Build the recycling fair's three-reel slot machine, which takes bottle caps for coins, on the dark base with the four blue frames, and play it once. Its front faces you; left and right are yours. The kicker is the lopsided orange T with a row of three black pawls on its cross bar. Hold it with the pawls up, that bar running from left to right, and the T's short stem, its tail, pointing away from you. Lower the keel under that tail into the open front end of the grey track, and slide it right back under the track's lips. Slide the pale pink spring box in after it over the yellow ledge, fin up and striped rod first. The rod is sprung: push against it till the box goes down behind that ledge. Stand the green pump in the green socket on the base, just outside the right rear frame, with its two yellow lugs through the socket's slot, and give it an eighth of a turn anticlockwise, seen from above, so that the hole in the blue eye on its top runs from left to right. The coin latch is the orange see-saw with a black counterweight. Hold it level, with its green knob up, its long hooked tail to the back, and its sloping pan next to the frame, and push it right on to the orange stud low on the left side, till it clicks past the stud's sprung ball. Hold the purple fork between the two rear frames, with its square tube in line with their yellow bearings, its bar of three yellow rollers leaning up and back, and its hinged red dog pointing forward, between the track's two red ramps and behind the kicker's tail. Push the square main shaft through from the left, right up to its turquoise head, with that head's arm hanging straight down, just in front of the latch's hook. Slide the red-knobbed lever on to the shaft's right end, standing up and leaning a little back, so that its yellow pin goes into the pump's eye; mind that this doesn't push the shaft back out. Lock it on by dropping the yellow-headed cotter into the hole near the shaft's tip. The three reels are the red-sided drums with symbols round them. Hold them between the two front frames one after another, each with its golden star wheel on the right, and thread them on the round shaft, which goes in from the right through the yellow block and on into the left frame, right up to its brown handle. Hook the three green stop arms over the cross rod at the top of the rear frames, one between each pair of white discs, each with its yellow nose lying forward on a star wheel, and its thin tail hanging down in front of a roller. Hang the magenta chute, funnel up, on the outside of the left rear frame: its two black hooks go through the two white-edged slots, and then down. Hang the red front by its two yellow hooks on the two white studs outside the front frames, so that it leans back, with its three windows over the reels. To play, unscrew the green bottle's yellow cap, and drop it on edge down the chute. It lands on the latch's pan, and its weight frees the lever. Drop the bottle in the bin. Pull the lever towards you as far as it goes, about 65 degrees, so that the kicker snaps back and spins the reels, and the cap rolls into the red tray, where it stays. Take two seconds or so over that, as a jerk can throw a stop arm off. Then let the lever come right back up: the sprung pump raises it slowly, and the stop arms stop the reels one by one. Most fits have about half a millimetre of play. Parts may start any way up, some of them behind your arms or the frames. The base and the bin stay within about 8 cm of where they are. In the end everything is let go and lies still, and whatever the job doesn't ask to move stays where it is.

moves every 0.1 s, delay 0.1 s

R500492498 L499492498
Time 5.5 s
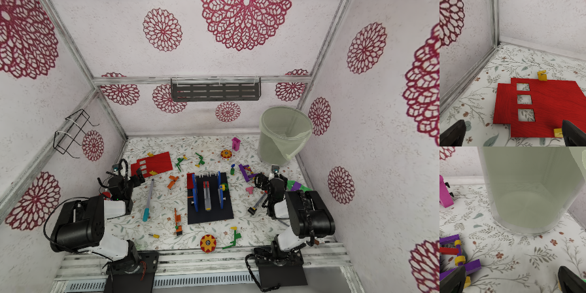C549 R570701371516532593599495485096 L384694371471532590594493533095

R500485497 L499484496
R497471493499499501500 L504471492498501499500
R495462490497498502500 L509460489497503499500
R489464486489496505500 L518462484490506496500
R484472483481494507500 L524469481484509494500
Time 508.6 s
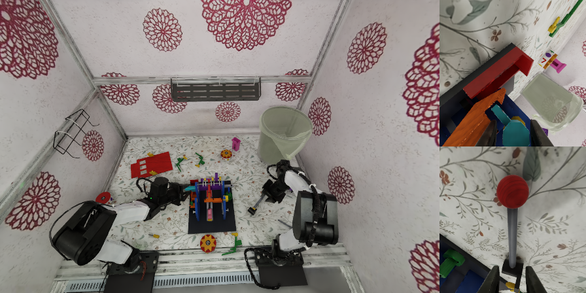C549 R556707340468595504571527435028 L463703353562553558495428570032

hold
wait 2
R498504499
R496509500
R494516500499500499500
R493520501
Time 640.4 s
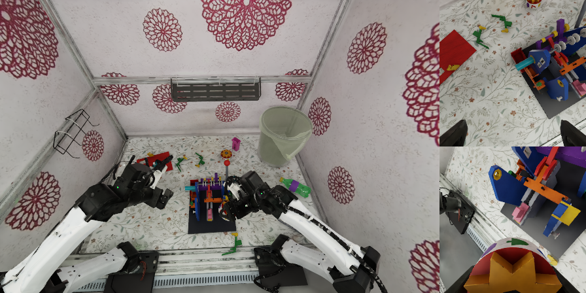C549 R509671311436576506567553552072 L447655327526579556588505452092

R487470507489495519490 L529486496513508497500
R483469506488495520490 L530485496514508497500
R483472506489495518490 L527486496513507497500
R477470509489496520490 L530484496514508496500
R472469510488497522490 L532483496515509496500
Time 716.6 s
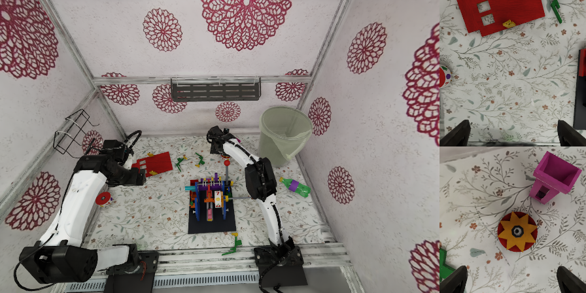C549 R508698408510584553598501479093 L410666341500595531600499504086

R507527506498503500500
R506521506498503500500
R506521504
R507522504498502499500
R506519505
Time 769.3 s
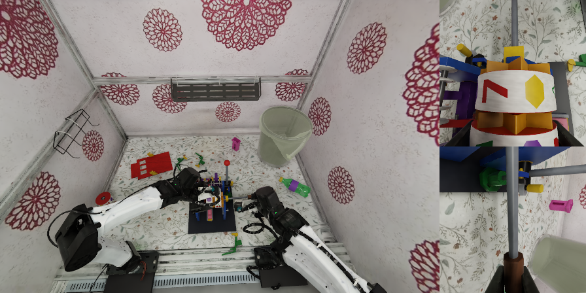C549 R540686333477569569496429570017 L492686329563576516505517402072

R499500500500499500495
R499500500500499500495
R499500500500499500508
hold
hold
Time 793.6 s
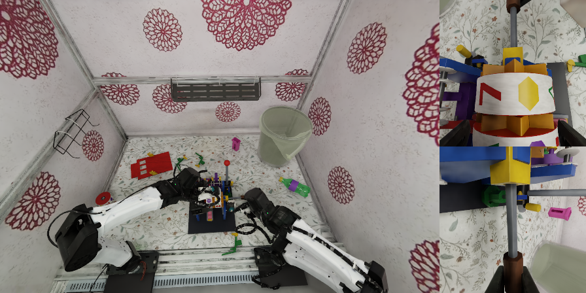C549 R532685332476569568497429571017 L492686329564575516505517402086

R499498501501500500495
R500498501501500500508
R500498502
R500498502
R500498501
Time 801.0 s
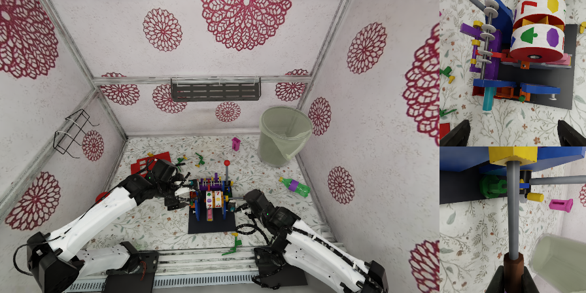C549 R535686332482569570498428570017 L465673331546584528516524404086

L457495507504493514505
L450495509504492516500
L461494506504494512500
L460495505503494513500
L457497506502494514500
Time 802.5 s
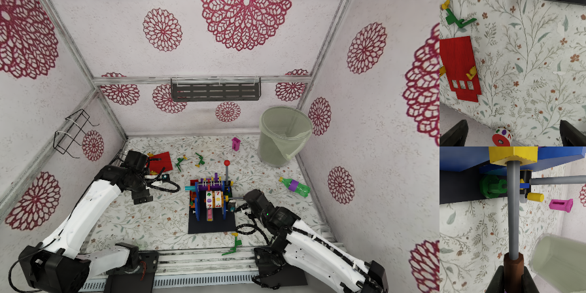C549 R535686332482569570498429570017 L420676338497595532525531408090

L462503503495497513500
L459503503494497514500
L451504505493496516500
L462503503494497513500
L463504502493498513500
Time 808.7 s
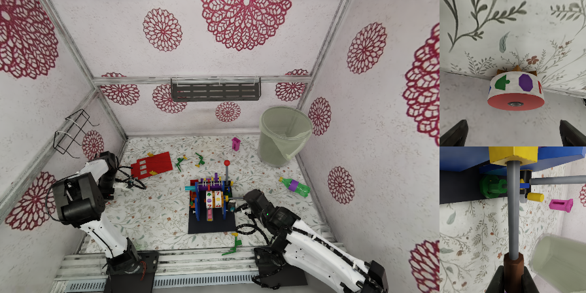C549 R535686332482569570498429570017 L356706344452586484532500405091

L491526492
L494520494
L494516495
L494514497
L495515495
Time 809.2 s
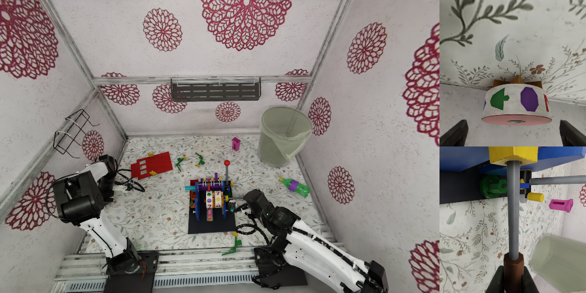C549 R535686332482569570498429570017 L353711343452586484532500405091

L495516494
L496516494
L495516494
L496514494
L498512494
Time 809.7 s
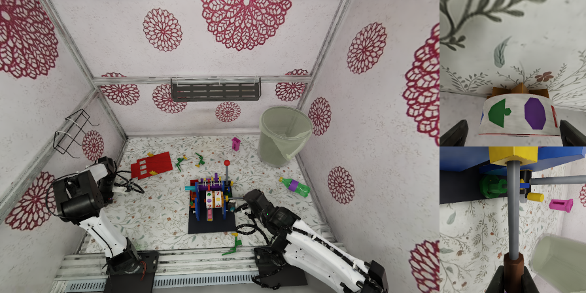C549 R535686332482569570498429570017 L351715343452586484532500405091

L499509494
L500508494
L500508494
L500508494
L500506495
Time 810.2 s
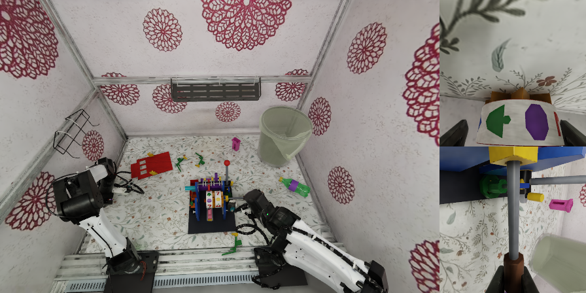C549 R535686332482569570498429570017 L351716343452586484532500405091

L500504497
hold
hold
hold
hold
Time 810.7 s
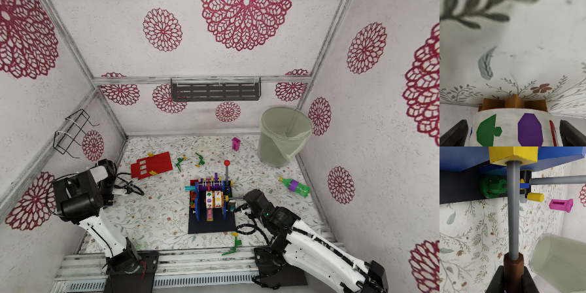C549 R535686332482569570498429570017 L351717342452586483532499405091

L500500500499500500460
L500500500499500500460
L500500500499500500460
L500499500499500500460
L500499500499500500460
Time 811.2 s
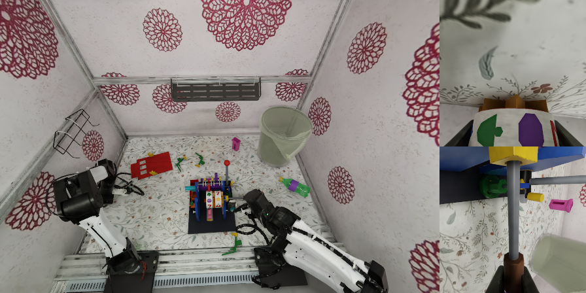C549 R535686332482569570498429570017 L351717342452586483532499405072

L500499500499500500460
L500497500
L500495500
L501488501
L502482502
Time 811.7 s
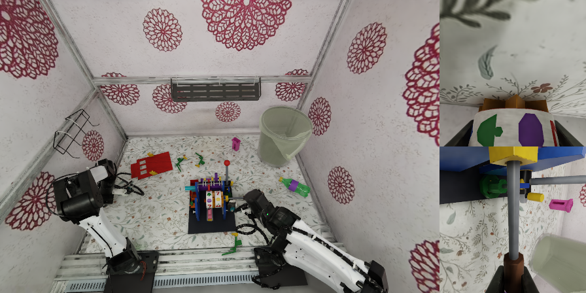C549 R535686332482569570498429570017 L351717341453586482532498405072

L501482503
L500484505
L499487504503501501490
L499488505503501502490
L499488506504501502490
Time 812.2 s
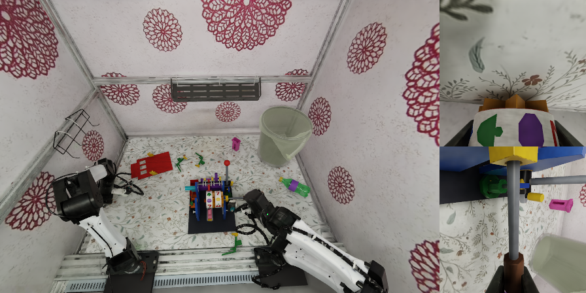C549 R535686332482569570498429570017 L351716341454586480532495405072

L499488506504501502490
L499488505504500502490
L499489505503500501490
L499493503
L500497502
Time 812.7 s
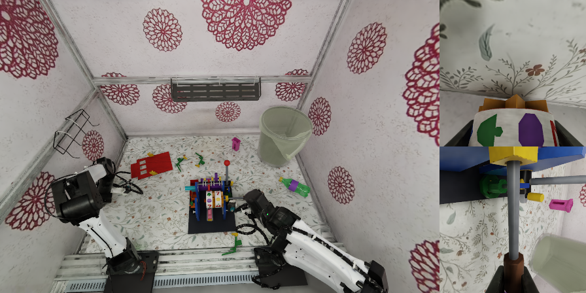C549 R535686332482569570498429570017 L351713341453586482532498405072

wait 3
L506498500502500499490
L511496499504501499490
L524492497509502496490
L537491494513502493490
L531496495511501493490
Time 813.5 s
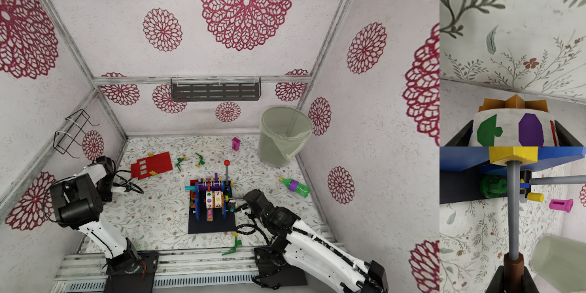C549 R535686332482569570498429570017 L355709341453587488530502405072

L533496498513500492490
L536498498514500491490
L540499495514500489490
L543494497515501488490
L543493499516501487490
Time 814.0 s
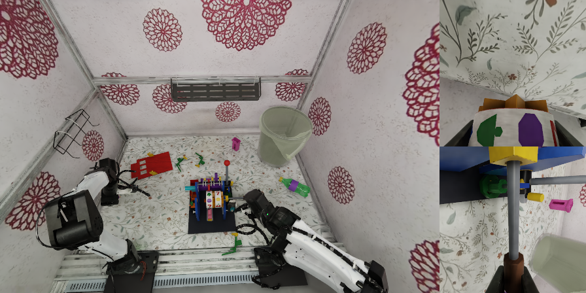C549 R535686332482569570498429570017 L368704339459591504527516405072

L543496497514501486490
L545496495512502485490
L546496495511502484490
L545497494510502483490
L546497494509502482490
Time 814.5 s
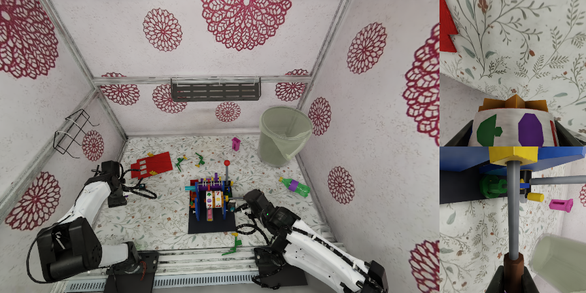C549 R535686332482569570498429570017 L385696338472593526525533409072

L547496494509502481490
L546497494508503481490
L547496493507503480490
L548495494506503480490
L547495495505504480490
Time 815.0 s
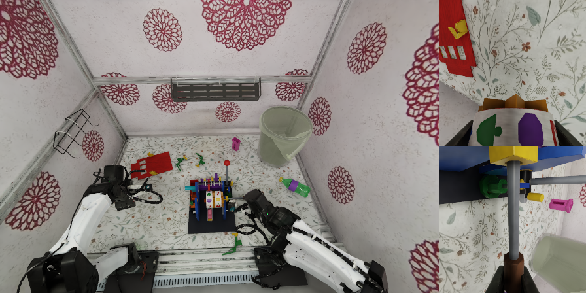C549 R535686332482569570498429570017 L399691337488591539525540412072

L548495494504504479490
L548495494503504479490
L546495494503505479490
L547493495502505479490
L548492495501506478490
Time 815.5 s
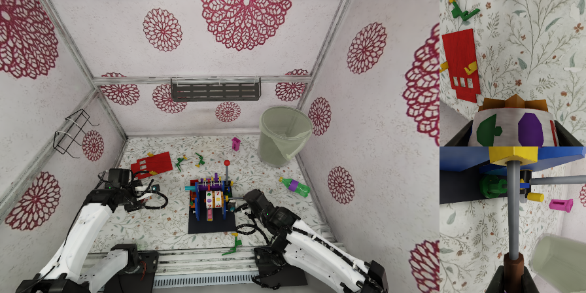C549 R535686332482569570498429570017 L416685334509588547526543414072

L547492496501506479490
L548490496500506478490
L548487497500507478490
L547486498500507479490
L548484500500508478490
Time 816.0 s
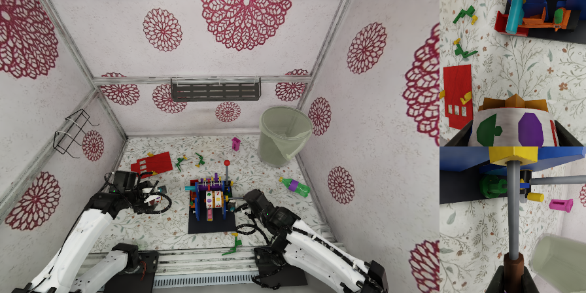C549 R535686332482569570498429570017 L433681330532583545526538411072

L550479501501508477490
L548478503502508478490
L550475504502509478490
L551472504501510477490
L549473505501509478490
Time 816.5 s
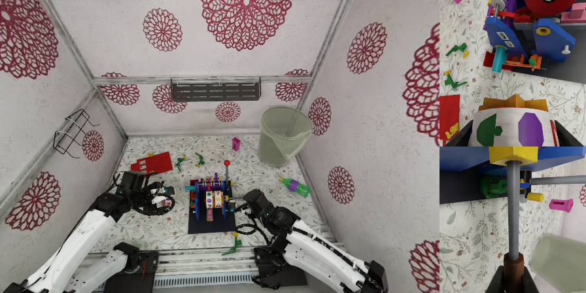C549 R535686332482569570498429570017 L448677327552576539523531408072

L550470505500510478490
L552468504500511477490
L549468504500511478490
L551467503499512478490
L550467502499513479490
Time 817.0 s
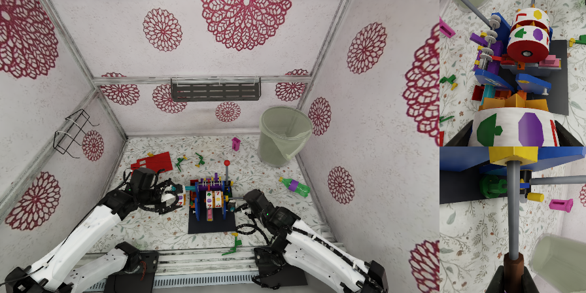C549 R535686332482569570498429570017 L463672326568567529518523404072

L546468502499512481490
L541470502500511482490
L536472502500510483490
L531475503500509485490
L527478504501508487490
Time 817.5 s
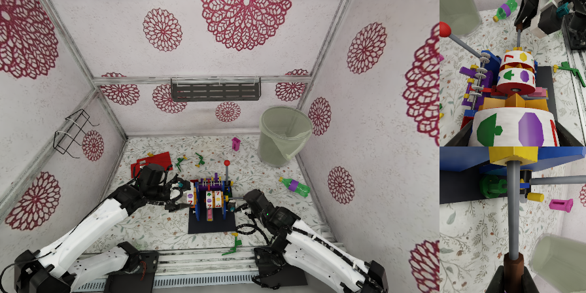C549 R535686332482569570498429570017 L474667325578559519511517402072

L525481504501507488490
L521486506502506489490
L516490507502505490490
L513493508503504491490
L511497508503504492490
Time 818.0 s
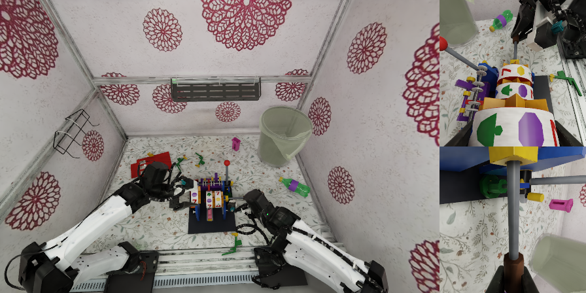C549 R535686332482569570498429570017 L478666325582555515508516402072

L510501507502503493490
L509505507501503494490
L508503506501503494490
L508500505501503494490
L507499505501503494490
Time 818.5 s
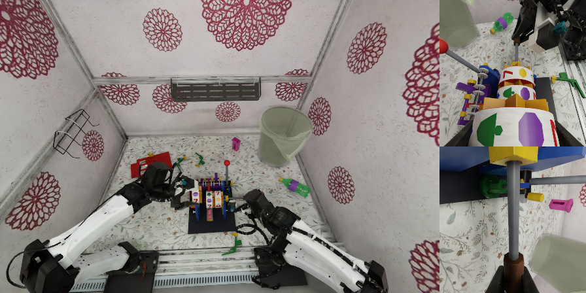C549 R535686332482569570498429570017 L479667326583554515507517402072

L507499504501503494490
L507499504501503495490
L507499504500503495490
L506498504501502495490
L504497503502502496490
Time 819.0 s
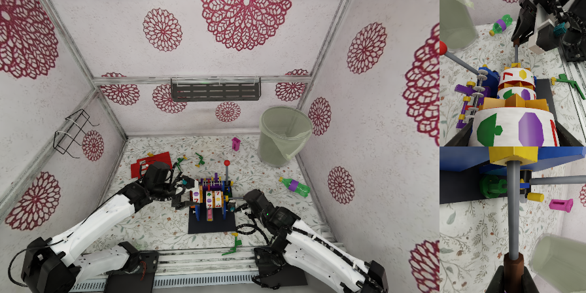C549 R535686332482569570498429570017 L480667327584552514506516401072

L503496502502501497490
L502495502
L501498502
hold
hold
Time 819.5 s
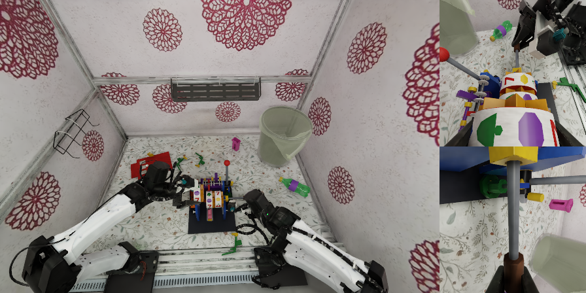C549 R535686332482569570498429570017 L481666327586549513505518402072

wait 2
L500502500
L500504500
L500507500
L500510500
L499511500
L500511500
L501510500
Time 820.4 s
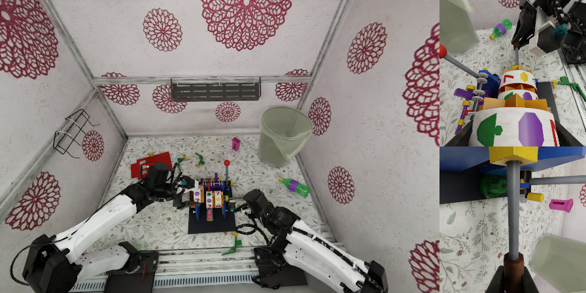C549 R535686332482569570498429570017 L481668327586549513506517402072

L501510500
L501510500
L501508500500500501490
L501508500
L501507500
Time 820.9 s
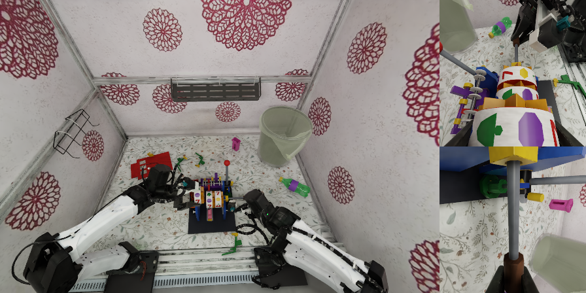C549 R535686332482569570498429570017 L481671327586549513506517402072

L502506499
L504505499
L505505499
L506505499
L506506499
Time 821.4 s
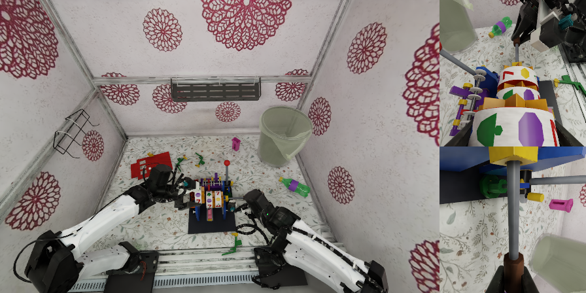C549 R535686332482569570498429570017 L482672328586549513506516402072

L504507500
L502510502
L500513503
L500511502
L500511502
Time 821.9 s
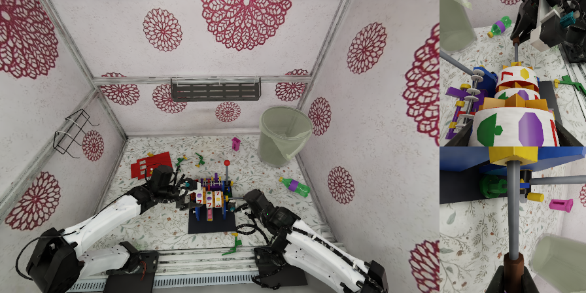C549 R535686332482569570498429570017 L483674328586549513506516401072

L501510501
L501509500
L501511500
L500512500
L498513501
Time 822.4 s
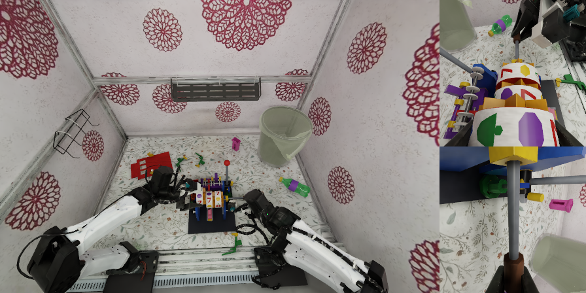C549 R535686332482569570498429570017 L482675328586549514506516402072

L496513500
L497513500
L498511500
L499510500
L499511500
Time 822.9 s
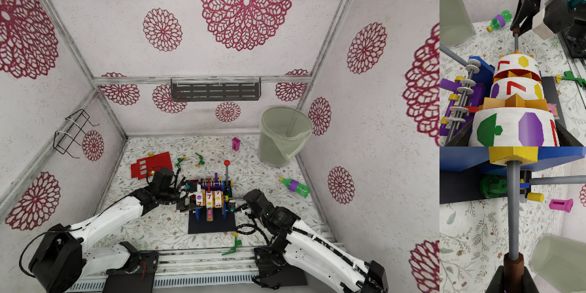C549 R535686332482569570498429570017 L482679328586550513506515401072

L500511500
L500510501
L500511501
L500511501
L500510501
